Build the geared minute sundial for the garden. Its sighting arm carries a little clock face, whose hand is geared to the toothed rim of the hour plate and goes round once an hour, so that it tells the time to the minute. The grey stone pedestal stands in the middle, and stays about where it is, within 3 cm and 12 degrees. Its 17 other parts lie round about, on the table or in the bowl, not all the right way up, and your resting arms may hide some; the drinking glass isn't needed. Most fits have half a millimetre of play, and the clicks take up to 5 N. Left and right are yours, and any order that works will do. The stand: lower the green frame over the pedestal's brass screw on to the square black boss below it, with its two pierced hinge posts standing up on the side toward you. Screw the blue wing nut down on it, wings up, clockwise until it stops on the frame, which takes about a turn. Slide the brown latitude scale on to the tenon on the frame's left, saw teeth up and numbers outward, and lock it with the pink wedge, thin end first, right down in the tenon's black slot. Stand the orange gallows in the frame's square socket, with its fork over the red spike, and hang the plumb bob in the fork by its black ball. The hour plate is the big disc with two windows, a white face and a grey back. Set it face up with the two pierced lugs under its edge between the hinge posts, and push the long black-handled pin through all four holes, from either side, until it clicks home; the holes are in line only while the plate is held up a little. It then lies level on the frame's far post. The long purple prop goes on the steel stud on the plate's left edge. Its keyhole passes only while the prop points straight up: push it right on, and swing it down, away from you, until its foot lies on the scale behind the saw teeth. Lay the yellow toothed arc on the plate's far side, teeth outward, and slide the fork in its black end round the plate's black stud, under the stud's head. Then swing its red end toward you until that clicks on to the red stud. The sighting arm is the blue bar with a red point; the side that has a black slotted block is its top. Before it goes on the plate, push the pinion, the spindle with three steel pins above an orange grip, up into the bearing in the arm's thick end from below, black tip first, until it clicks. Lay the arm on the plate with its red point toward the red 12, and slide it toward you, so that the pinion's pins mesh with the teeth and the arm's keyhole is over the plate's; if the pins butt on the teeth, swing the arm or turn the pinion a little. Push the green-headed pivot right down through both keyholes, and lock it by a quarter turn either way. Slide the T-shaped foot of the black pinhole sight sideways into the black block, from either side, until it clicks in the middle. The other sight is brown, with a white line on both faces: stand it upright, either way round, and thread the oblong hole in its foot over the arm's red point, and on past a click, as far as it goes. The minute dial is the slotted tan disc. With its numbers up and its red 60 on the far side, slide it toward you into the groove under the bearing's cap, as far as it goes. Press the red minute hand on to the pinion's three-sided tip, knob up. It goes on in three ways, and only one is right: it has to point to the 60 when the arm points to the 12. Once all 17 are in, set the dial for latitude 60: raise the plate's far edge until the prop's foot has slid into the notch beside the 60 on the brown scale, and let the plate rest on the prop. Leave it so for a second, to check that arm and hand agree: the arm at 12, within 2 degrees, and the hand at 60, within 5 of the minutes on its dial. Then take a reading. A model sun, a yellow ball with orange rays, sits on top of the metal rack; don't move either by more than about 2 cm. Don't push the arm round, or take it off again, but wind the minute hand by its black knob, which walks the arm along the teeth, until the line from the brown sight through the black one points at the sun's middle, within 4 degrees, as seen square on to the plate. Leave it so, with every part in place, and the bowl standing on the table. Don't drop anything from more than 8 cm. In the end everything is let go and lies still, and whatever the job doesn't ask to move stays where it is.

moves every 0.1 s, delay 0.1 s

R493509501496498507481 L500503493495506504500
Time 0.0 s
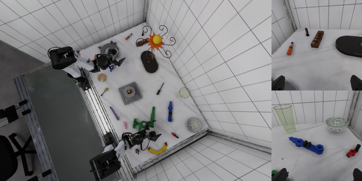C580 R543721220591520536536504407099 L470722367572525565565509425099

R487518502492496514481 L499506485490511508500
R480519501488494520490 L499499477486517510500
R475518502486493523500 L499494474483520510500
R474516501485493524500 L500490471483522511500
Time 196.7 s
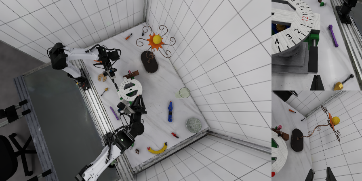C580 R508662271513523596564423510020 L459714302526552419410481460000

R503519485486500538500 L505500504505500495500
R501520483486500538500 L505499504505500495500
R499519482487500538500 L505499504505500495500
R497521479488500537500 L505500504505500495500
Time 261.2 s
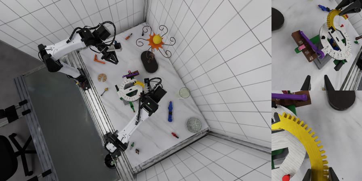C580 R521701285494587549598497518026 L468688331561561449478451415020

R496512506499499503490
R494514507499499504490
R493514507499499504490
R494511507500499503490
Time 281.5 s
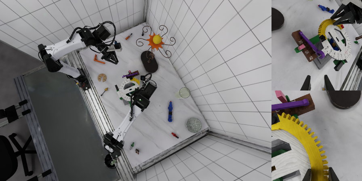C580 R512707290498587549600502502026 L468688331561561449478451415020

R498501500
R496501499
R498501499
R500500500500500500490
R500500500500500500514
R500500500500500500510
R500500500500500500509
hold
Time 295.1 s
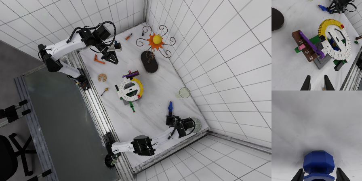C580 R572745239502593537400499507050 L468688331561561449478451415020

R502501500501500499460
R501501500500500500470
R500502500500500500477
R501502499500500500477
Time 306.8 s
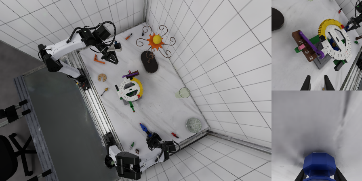C580 R530745202477593528423500436043 L468688331561561449478451415020

R504483494498500498500
R507469488496500497500
R507468492489501491500
R505472498484502485500
R496475504480503482507
R495478508479503481507
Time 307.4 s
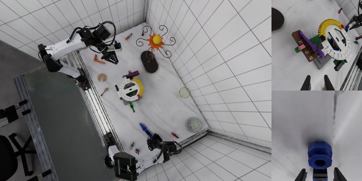C580 R530739202485597518424500435046 L468688331561561449478451415020

R497480506479505480500
R500482503479506479500
R499484501479507479500
R500485501479507479500
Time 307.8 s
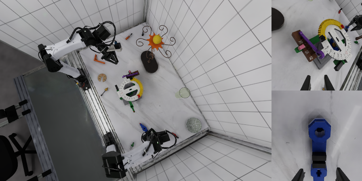C580 R525736207499600499426499433049 L468688331561561449478451415020

R501482502480507478500
R502479502480507476500
R502480504482506476500
R503482503485505478500
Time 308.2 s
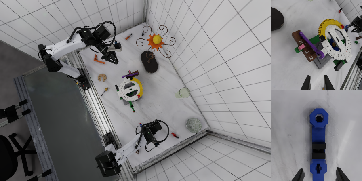C580 R522734211515597481426498433049 L468688331561561449478451415020

R505485500489505482500
R508490495493505487500
R509494492496504491500
R509498492498502494500
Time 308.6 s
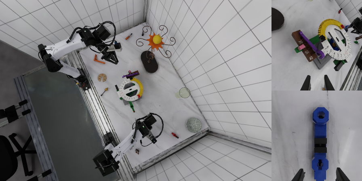C580 R521733212523593473425499433049 L468688331561561449478451415020

R508500493498501496500
R508501493498502496500
R507503493498502497500
R505502493498501497500
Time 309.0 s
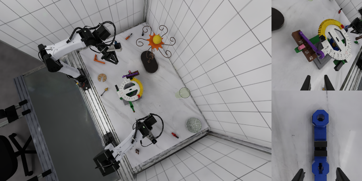C580 R522735212523593473424499434049 L468688331561561449478451415020

R505500494498501497500
R505497496499500496500
R505496497499500496500
R505496496498500496500
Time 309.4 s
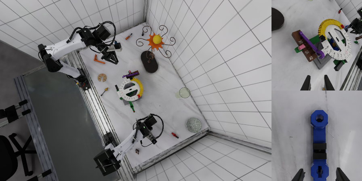C580 R522736211522593472424499435049 L468688331561561449478451415020

R505495496498501496500
R505495496498501497500
R505495496498501497500
R505495496498501496500
R505494496499501496500
R505494496499501496500
R505494496499501496500
R505494497499501496500
R505494497499501496500
R504494497499500496500
R504494497499500496500
R504494497498500497500
R504494497498500497500
R504494497499500497500
R504494497498500497500
R504494497498501497500
R504494497499501496500
R504494497499501496500
R504494497498501497500
R504494497498501497500
R504494497498501497500
R511498493498499494500
R518502490497498490500
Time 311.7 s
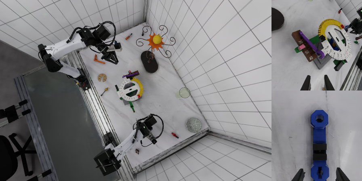C580 R522736211523593472424499435049 L468688331561561449478451415020

R517509489497498492500
R513511491498499494500
R511510495499499496500
R508509497499499497500
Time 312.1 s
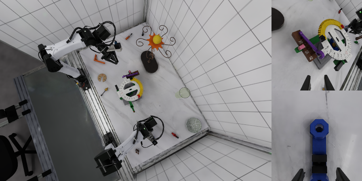C580 R525740208527592471425501434049 L468688331561561449478451415020

R507508496
R506507496
R505507495498500499500
R504506495
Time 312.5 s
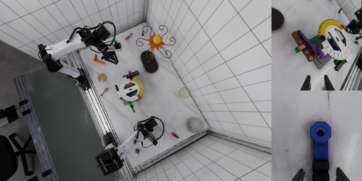C580 R526743207527592471425501434049 L468688331561561449478451415020

R502507496499500500500
R500506497500500501500
R500505498
R500504499
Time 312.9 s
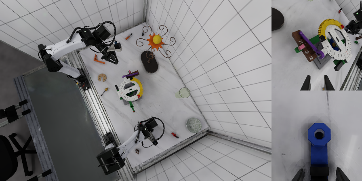C580 R526744206526592470425499434049 L468688331561561449478451415020

R500502500
hold
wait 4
R500501500501500500460
R500501501501500500460
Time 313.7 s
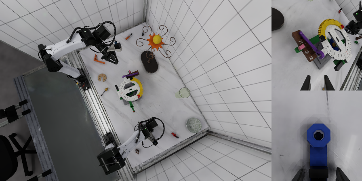C580 R526745206525592470425499434029 L468688331561561449478451415020

R500500501500500499471
R500500500500500500476
R500500500500500500476
R500500501500500500476
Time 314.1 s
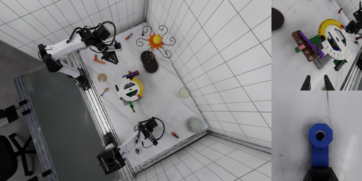C580 R526745206525592470425499434025 L468688331561561449478451415020

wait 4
R500486501500499500490 L504507513504495499522
R500471501 L508515526507489498522
R501467502 L508516529507488498511
R503466508503492496490 L507516536510484497500
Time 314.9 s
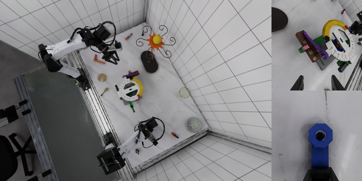C580 R526742206524592470425498434025 L469693336563562454483453413042

R501471512505486494490 L507512541512483495500
R499477512504484495490 L506511540512483495500
R498480514505481494490 L506511543513482494500
R500481515505480493490 L506512546514481494500
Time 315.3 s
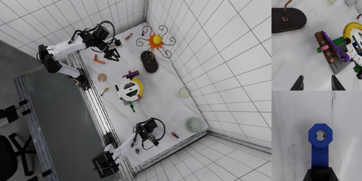C580 R525736208531592476434503425025 L470699345570564469495461408042

R502481514506481493490 L505510542513483495500
R504479516507481492490 L505511545513482495500
R504479517507480492490 L506512546513481495500
R502480515506481492490 L505513544512482495500
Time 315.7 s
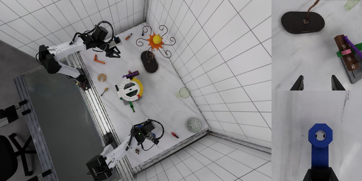C580 R524732211538592488450509414025 L470706358575565489512470405042

R503479514507480492490 L505513546512481495500
R504479513507480491490 L505514550513480495500
R505480512507482491490 L504514547512481495500
R504480513507481491490 L504517548512480496500
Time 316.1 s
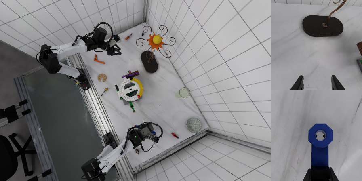C580 R523729213542591498465515408025 L470711367577564505525478406042

R504479516508480491490 L504515550514479495500
R504480516507482491490 L503511547513481495500
R504478516508481490490 L502511549513480494500
R503478517508480490490 L502510552514479494500
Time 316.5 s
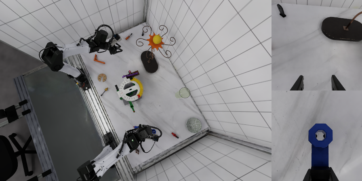C580 R522726215544589510481520404025 L470719378575562523539485409042

R504479515508481490490 L501508547513481494500
R504477517508480490490 L500510547513480494500
R503477517509479490490 L499509549514479494500
R503477517508481490490 L499508546513480494500
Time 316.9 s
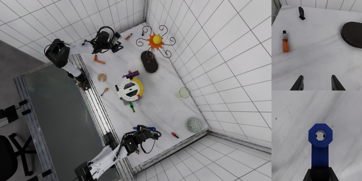C580 R521723218545587522499525403025 L471725389572557540553493415042

R502476517509480489490 L500508548513480494500
R502476518509479489490 L501506550514480493500
R502477517509481489490 L502503547513482493500
R502473519509479488490 L503507544511484494500
